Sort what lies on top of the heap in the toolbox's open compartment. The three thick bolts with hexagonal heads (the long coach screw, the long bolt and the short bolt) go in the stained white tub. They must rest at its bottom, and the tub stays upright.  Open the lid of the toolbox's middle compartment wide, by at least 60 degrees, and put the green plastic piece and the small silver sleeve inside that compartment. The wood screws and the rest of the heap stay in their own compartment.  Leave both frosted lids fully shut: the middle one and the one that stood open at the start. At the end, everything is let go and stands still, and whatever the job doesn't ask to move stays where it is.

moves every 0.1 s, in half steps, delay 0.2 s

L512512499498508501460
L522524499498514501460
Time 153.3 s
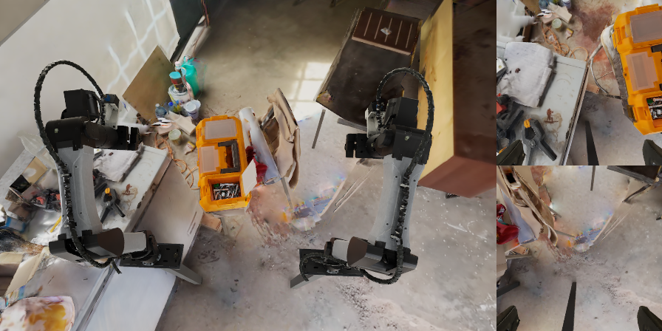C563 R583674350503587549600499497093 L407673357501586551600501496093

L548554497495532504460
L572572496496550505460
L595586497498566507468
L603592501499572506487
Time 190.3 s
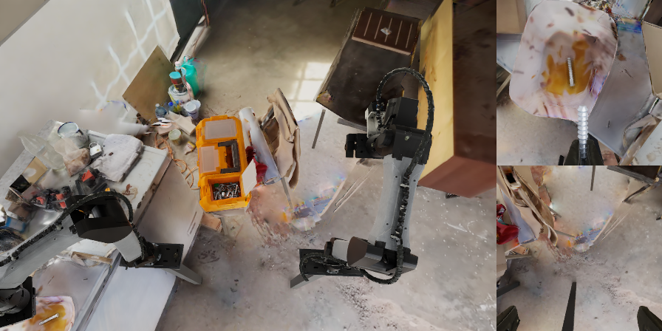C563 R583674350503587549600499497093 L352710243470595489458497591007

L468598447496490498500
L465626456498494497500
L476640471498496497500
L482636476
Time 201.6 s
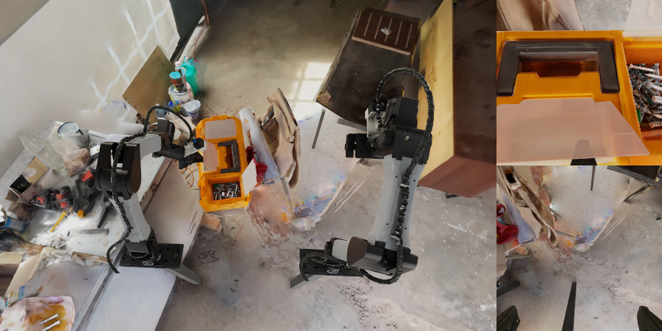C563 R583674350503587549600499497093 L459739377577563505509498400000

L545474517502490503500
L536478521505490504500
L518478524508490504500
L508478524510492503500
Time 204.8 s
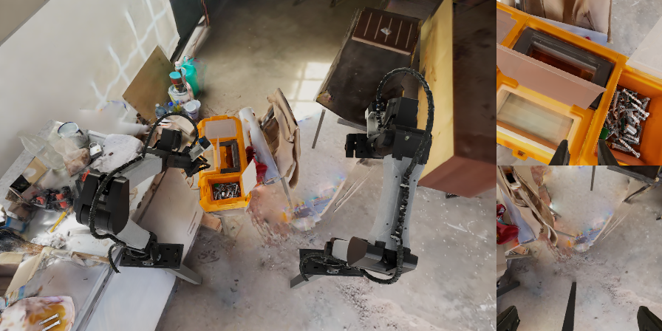C563 R583674350503587549600499497093 L461732367559574530556489418024

L480514487479406516500
L479516486480404517500
L475520484480404517500
L472520483482402519500
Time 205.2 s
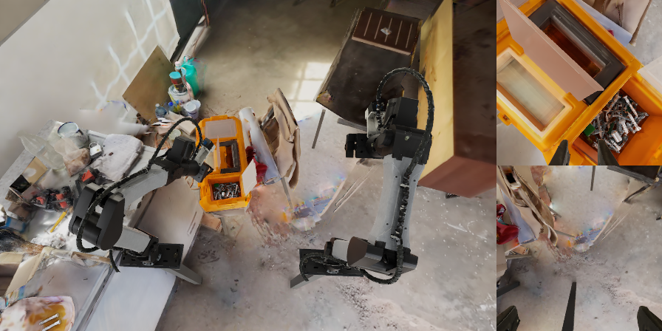C563 R583674350503587549600499497093 L463733362540582541583487446024

L473516488482402519500
L476514495484408519500
L475520494484414519500
L479534488487422520500
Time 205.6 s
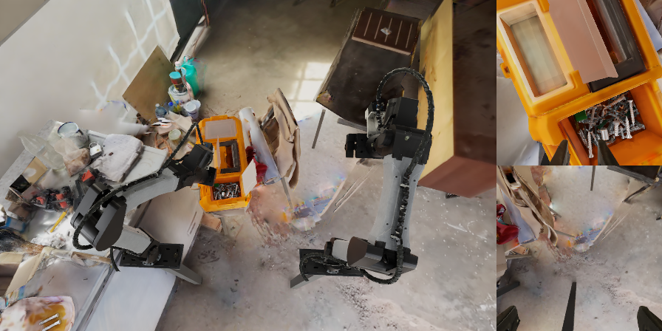C563 R583674350503587549600499497093 L465735358517589543598489483024

L488546484487430520500
L497554490489438518500
L500558497490442517500
L495544504496454515500
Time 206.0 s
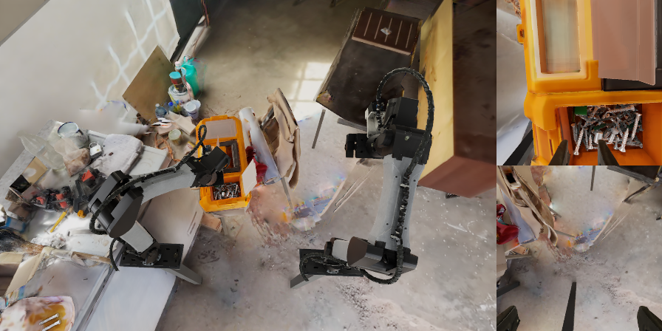C563 R583674350503587549600499497093 L467741355498593537599496516024

L491530504498464514500
L485514504501478512500
L484506505503486510500
L482504503503492510500
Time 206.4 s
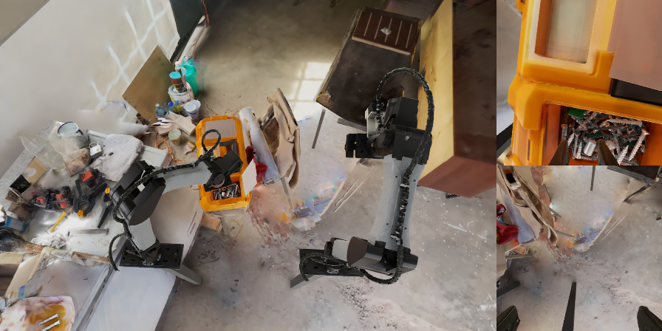C563 R583674350503587549600499497093 L469747356490594533594499533024

L482504503501494512500
L482506503501496512500
L482504503501498512500
L485504504501498512500
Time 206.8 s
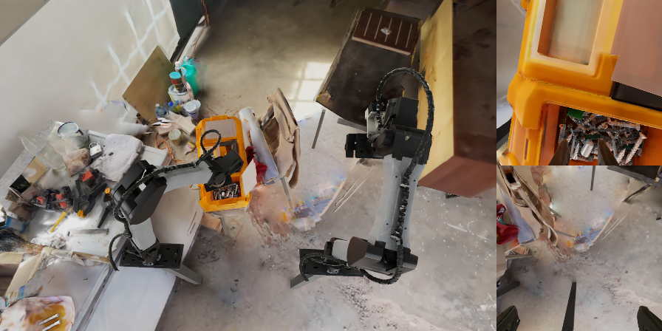C563 R583674350503587549600499497093 L469747356489594533593498536024

L490504503500498507500
L494502502
hold
hold
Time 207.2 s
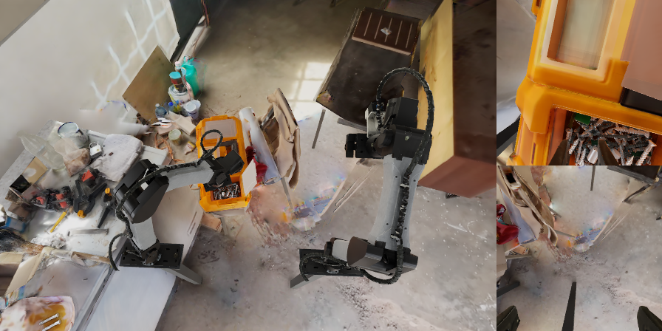C563 R583674350503587549600499497093 L467748356485593533593502537024

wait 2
L500512503503504500500
L498522507506506501500
L500532507506506501500
L499540506504506502500
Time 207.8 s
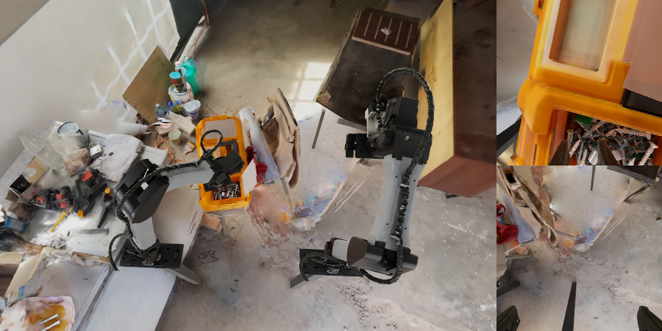C563 R583674350503587549600499497093 L467748357485593535593501537024

L501540504
L501536502
L500530500
L499526498
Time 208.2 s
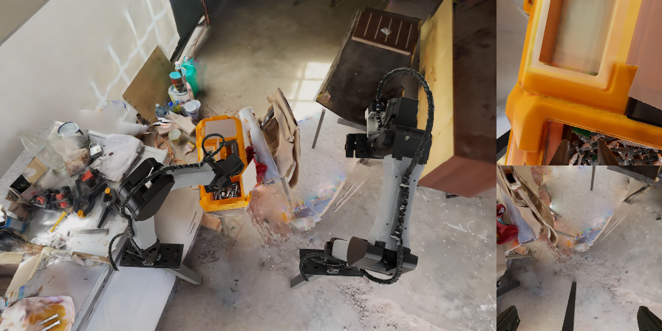C563 R583674350503587549600499497093 L467753358484592536593502536024

L499524498
L498522497
L496520495
L496520495
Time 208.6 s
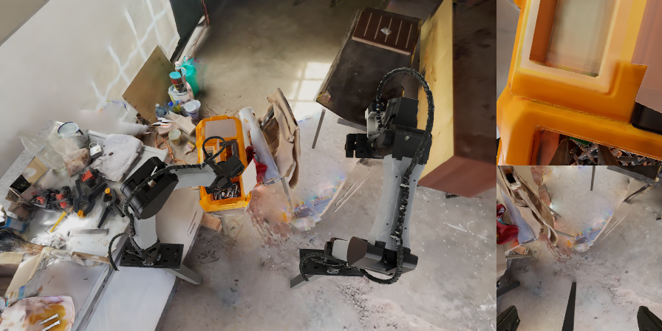C563 R583674350503587549600499497093 L467756358484592536593502536024

L496520495
L496520495
L496520495
L496520495
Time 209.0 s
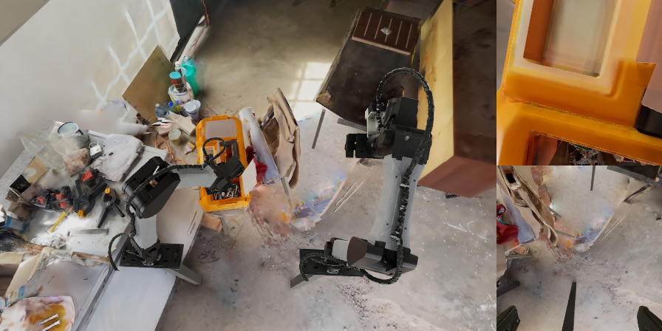C563 R583674350503587549600499497093 L467757358484592536593502536024

L496516495
L496512495
L496510495
L496510495
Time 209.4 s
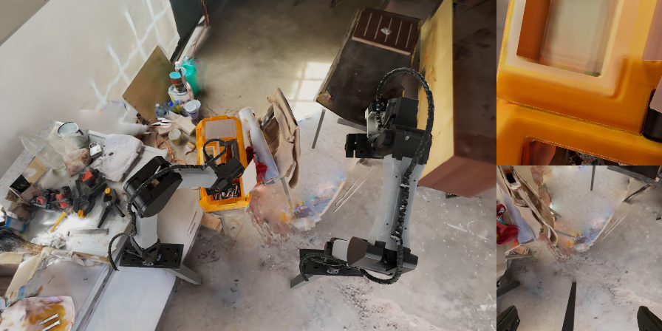C563 R583674350503587549600499497093 L467758358484592536593502536024

L496510495498502501495
L498508497498502501495
L498506497498502501492
L498504497498502501492
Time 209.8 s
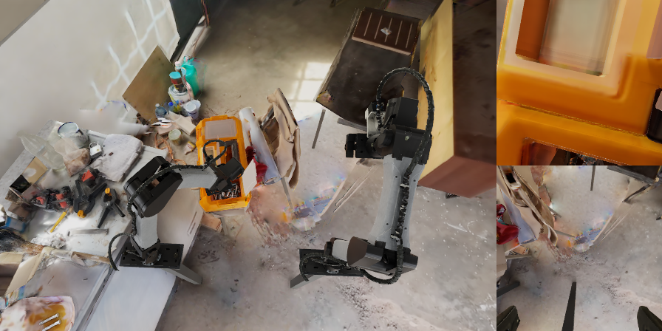C563 R583674350503587549600499497093 L467759358484592536593502535020

L498502497498502501492
L498502497498500501495
L498502497498500501495
L499496498500500497506
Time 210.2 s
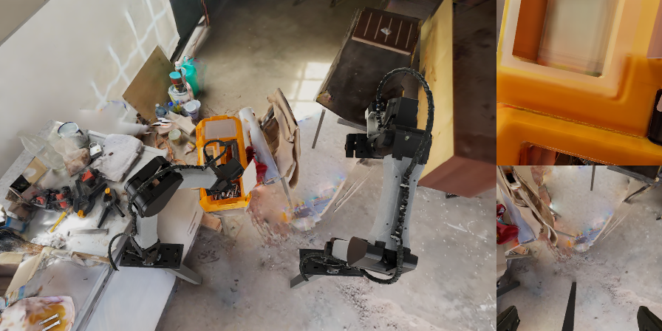C563 R583674350503587549600499497093 L467759358484592537594502535018

L499488498
L501472494504500495500
L501454492504500495500
L501426492
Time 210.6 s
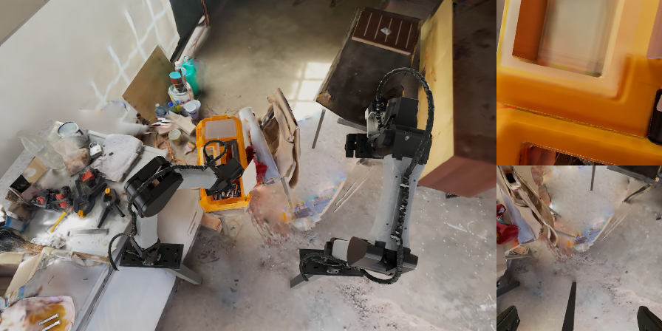C563 R583674350503587549600499497093 L467759358485592537594502534018

L505404496500498497500
L506400501
L509406506499498498500
L503434500
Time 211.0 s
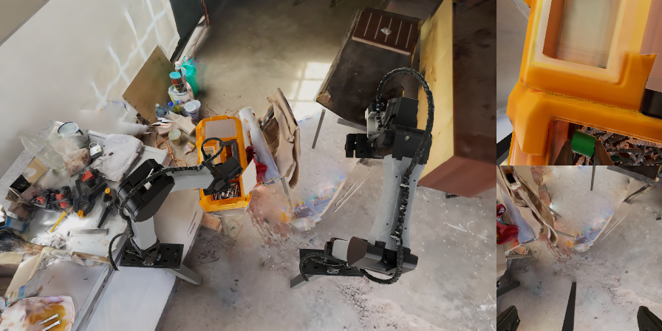C563 R583674350503587549600499497093 L466750357485592537594502534018

L500456497
L500470497
L506472501
L509470506505498494500
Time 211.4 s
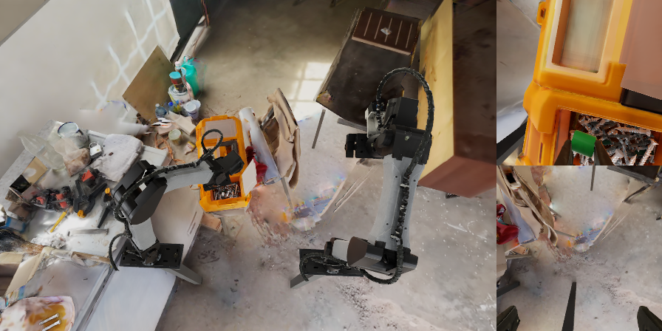C563 R583674350503587549600499497093 L466746356482592535594505534018

L510470507505498494500
L512472509505498494500
L510478507505498494500
L506490501
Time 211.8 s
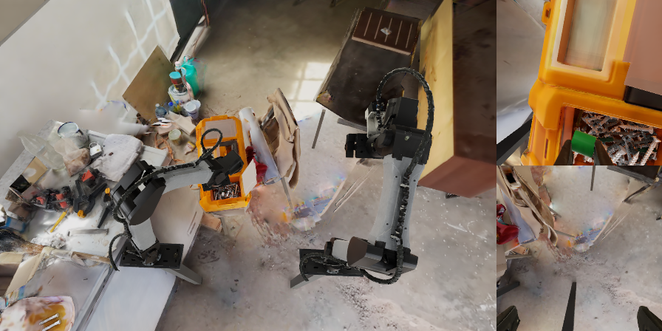C563 R583674350503587549600499497093 L466743357483592536594504534018

hold
L500504497
L499504498
L497504500
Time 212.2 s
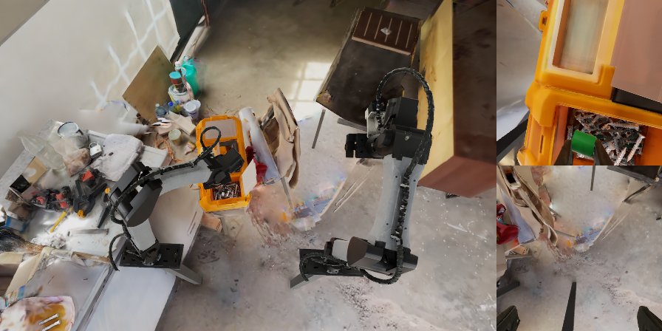C563 R583674350503587549600499497093 L467742357485592537594502535018

L497504500
L497504500
L497504500
L497504500
L499504498
L497504500
L489500506495506494500
L481498512490510487500
L468490521481520474500
L461480534477526462500
L470482540475534456500
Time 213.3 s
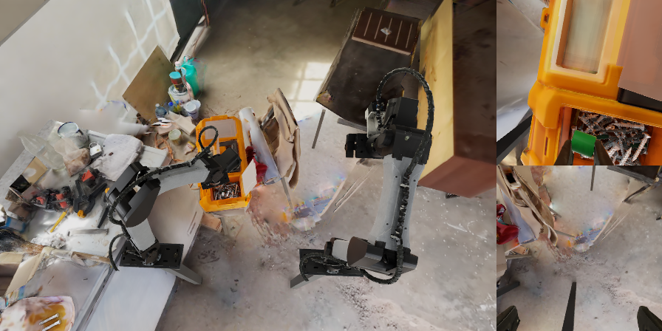C563 R583674350503587549600499497093 L463742358488594533594500533018

L486488538475540456500
L506502548475544456500
L520506567477544455500
L528518571479540458500
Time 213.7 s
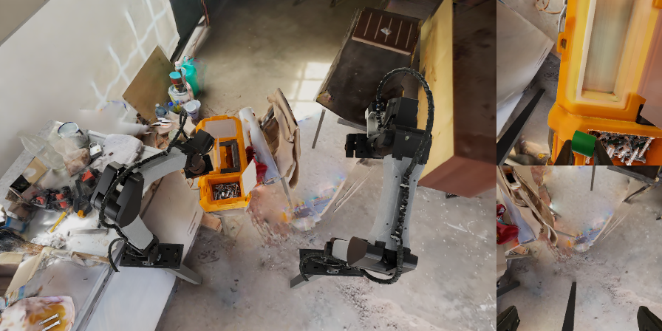C563 R583674350503587549600499497093 L455740365509597521595485526018

L530528557479538461500
L533540531484530472500
L532546519490520480500
L525544506495514486500
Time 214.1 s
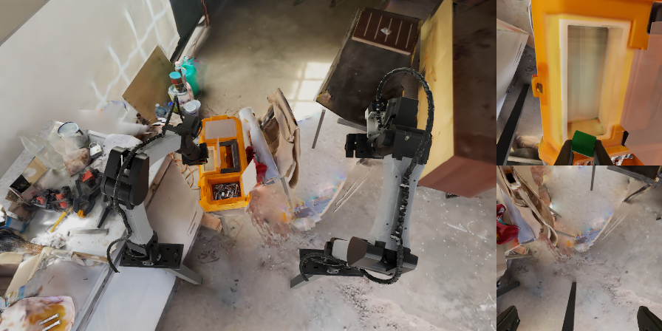C563 R583674350503587549600499497093 L456744376527596509595472515018

L522538509500508490500
L517526510501506492500
L514520505500504493500
L511518502498504494500
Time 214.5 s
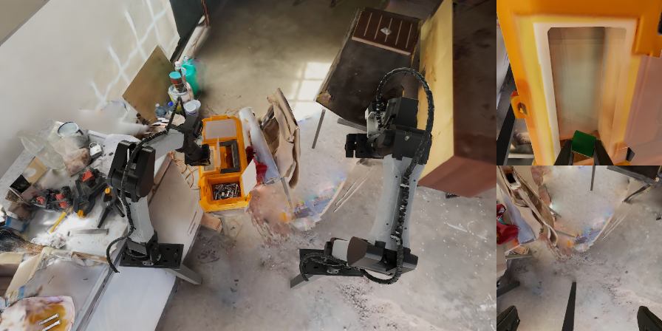C563 R583674350503587549600499497093 L457749377530595507594469512018

L509516498498504494500
L510516497498504494500
L509516496496504495500
L508514497496504495500
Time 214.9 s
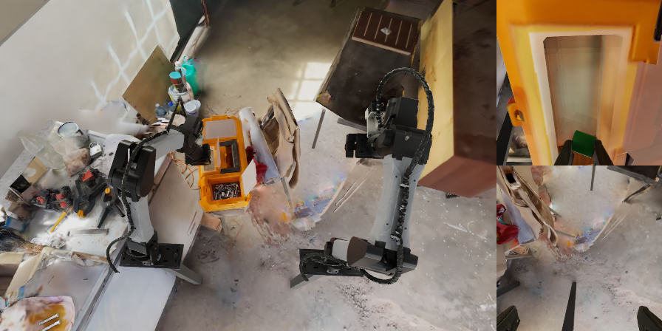C563 R583674350503587549600499497093 L458749377531595508594468512018

L504508499
hold
hold
hold
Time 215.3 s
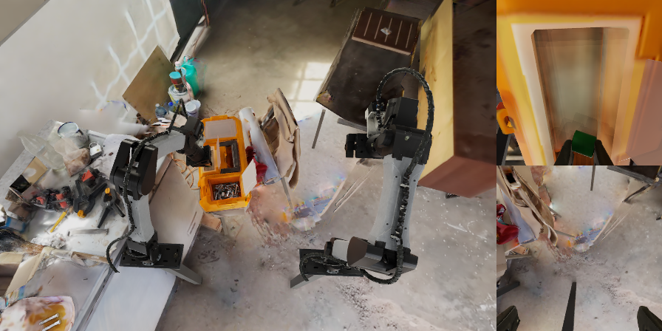C563 R583674350503587549600499497093 L459751377533594505594467511018

hold
hold
hold
L500498503500500500514
L500498503500500500510
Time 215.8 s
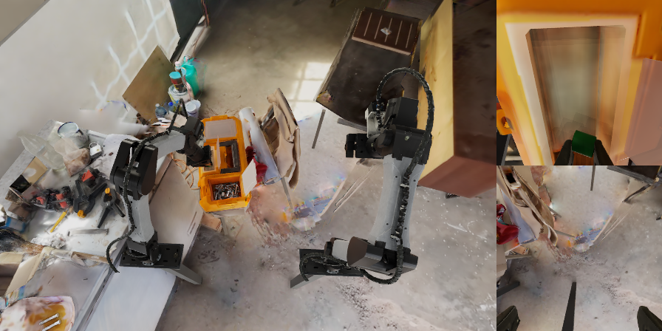C563 R583674350503587549600499497093 L459751377533594505594466510018

L500498503500500500506
hold
hold
hold
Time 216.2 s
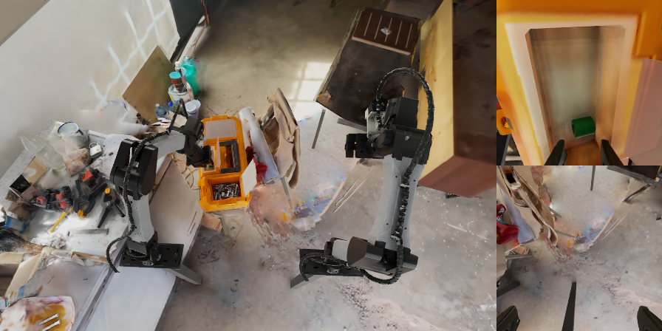C563 R583674350503587549600499497093 L459751377533594505594466510029

L496474498
L494452495
L494436485501502502500
L496424478504504499500
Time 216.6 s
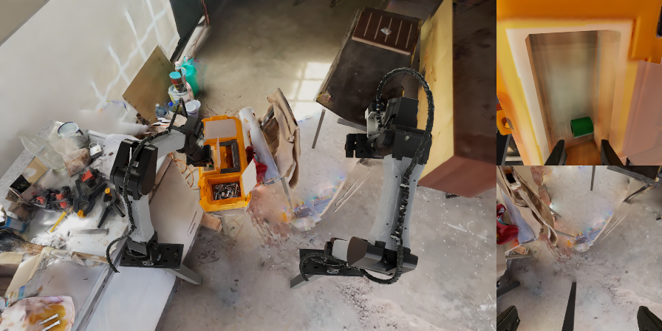C563 R583674350503587549600499497093 L459750377533594505594466511029

L502430466513524500500
L506442461517542500500
L513466443521562502500
L517484425522574503500
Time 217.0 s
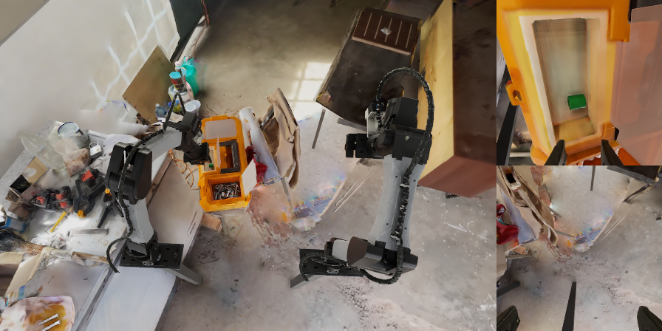C563 R583674350503587549600499497093 L458741375534594506594466503029

L523490413525582504500
L526484418528586501500
L527484430532586499500
L529486439534588499500
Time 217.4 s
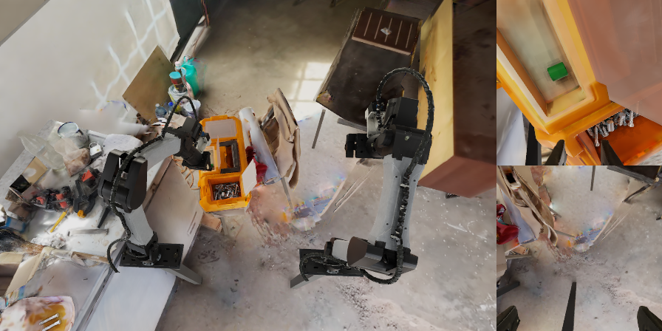C563 R583674350503587549600499497093 L460741363533594501589469466029

L531496445532586499500
L532502449532586499500
L533510461532584499500
L535516467532582499500
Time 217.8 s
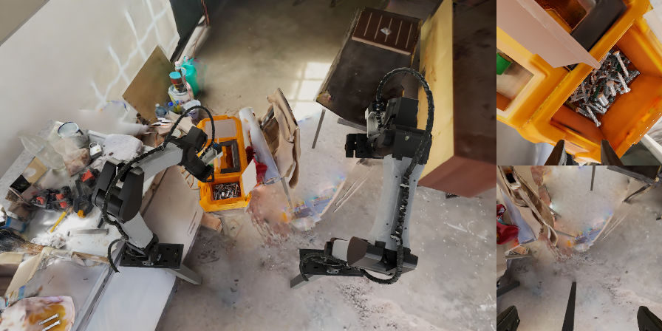C563 R583674350503587549600499497093 L464741354533594499567476430029

L536518478532578499500
L537522483532576499500
L529524488527564500500
L520528487521554502500
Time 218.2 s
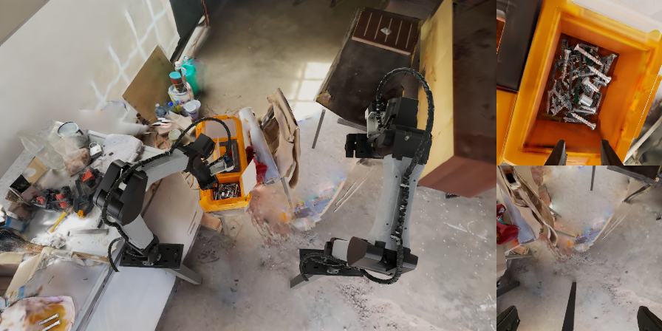C563 R583674350503587549600499497093 L470743350534594498534486407029

L512524489515538504500
L506518491511528504500
L502512493507516502500
L500510493504510502500
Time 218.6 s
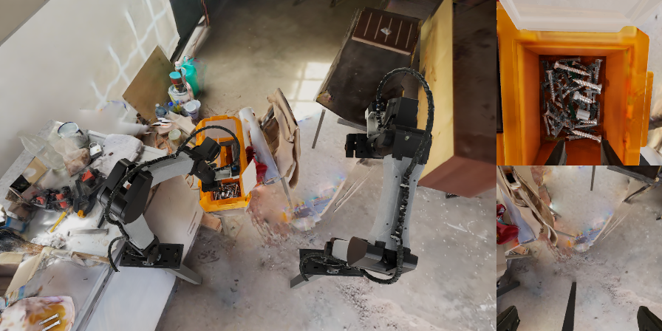C563 R583674350503587549600499497093 L473746349534594498513493401029

L500508493504506502500
L500508493
L498508491
L497508492
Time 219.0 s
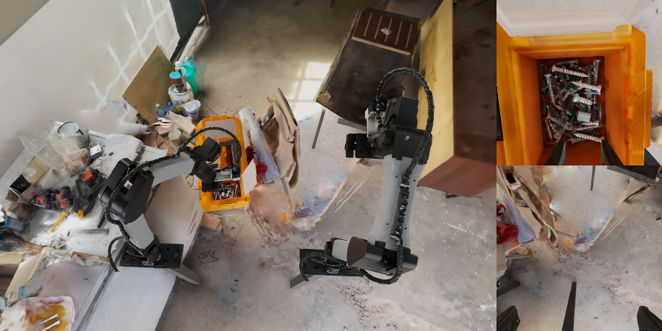C563 R583674350503587549600499497093 L473746349533594498509495401029

L496504495
hold
hold
hold
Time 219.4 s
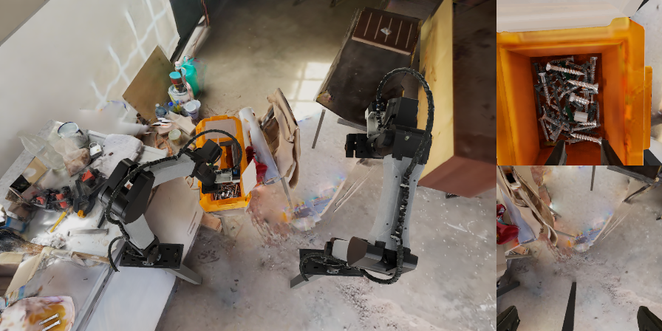C563 R583674350503587549600499497093 L473747348532595498508495400029

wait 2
L502496499
L502496499
L500496500
L501496502
L501496502
L502518503
L505540504
L505552504
L506560501
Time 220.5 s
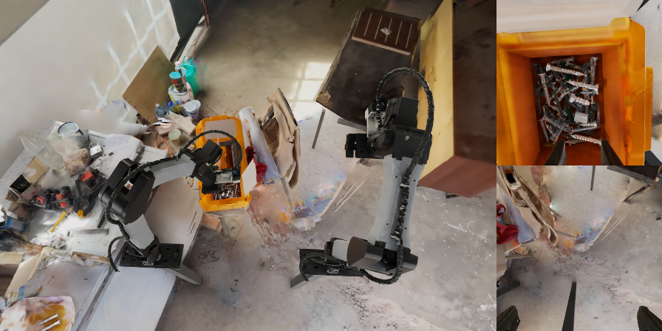C563 R583674350503587549600499497093 L473748348533594499508496400029

L506552501
L504540502
L504530505
L502526503
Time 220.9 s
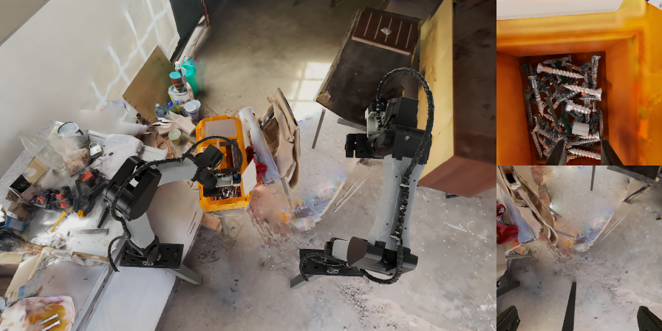C563 R583674350503587549600499497093 L473754348533594499507496400029

L500528500
L498530497495498504500
L498530497495498504500
L496530495495498504500
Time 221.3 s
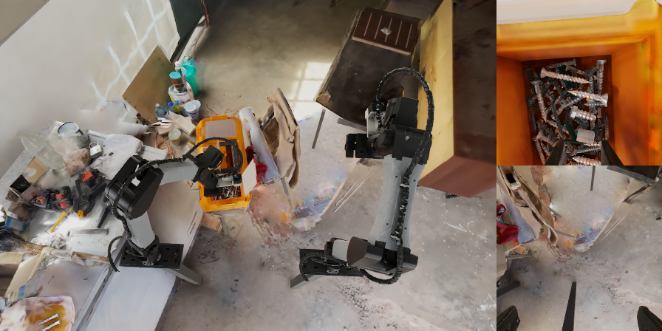C563 R583674350503587549600499497093 L474756349534594500507498400029

L496526495495498504500
L496524495495498504500
L498522497495498504500
L496520495495498504500
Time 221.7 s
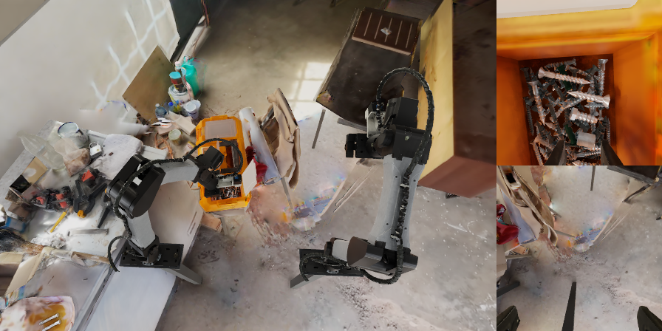C563 R583674350503587549600499497093 L474757349534594500507498400029

L496520495494498505495
L496520495494498505495
L496518495495498504492
L499508498498498501492
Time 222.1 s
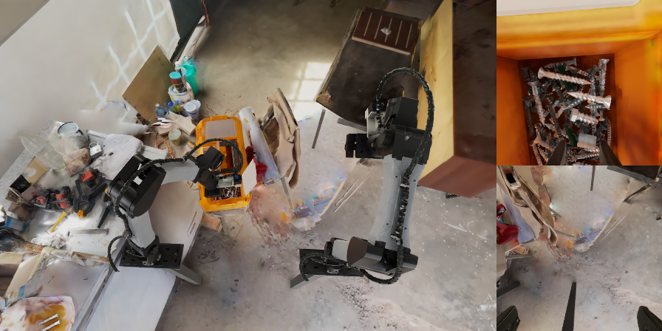C563 R583674350503587549600499497093 L473758348533594499507497400025

L501500502500498500492
L500500500499500498492
L500500500500500500493
L501500502500500500493
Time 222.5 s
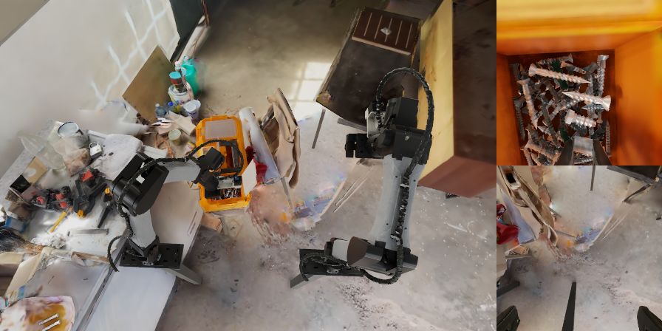C563 R583674350503587549600499497093 L473759348532595499508496400016

L501500502500500500495
L501500502499500498495
L501494502502500499506
L501488502503500498500
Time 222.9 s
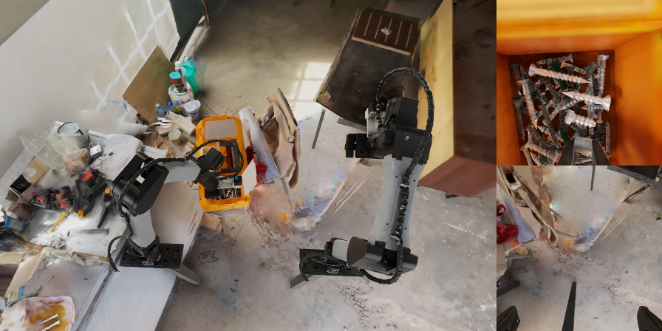C563 R583674350503587549600499497093 L473759348532595499508496400015

L500470500
L498452501506500495500
L498424501505500496500
L498404504503500498500
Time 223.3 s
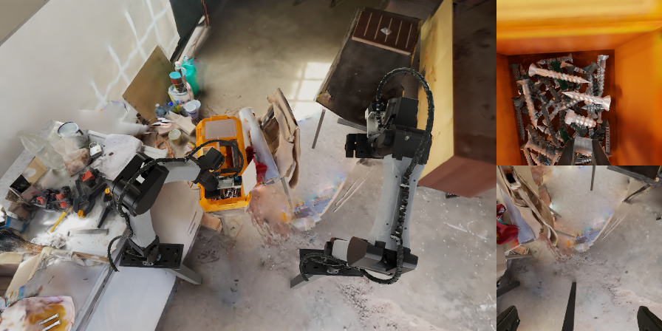C563 R583674350503587549600499497093 L473759348532595498508495400015

L501404504500500500500
L500412503
L495440494
L493462490
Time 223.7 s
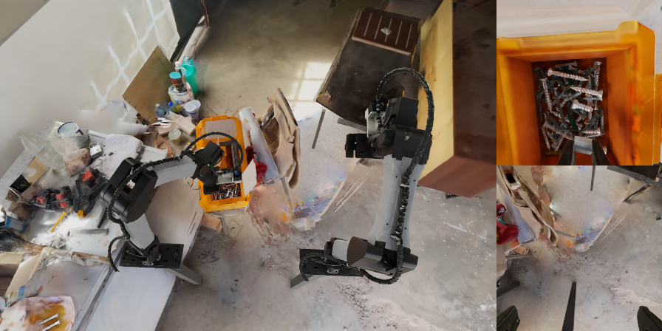C563 R583674350503587549600499497093 L474747350533594500508497400015

L494476492
L497476500
L501476504
L502476506
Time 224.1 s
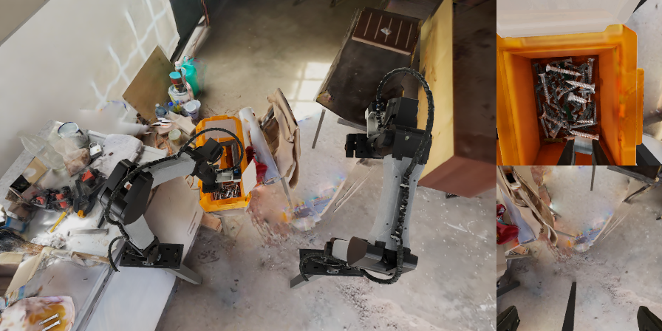C563 R583674350503587549600499497093 L473745348531595497508494401015

L505476506
L505482506
L502490503
hold
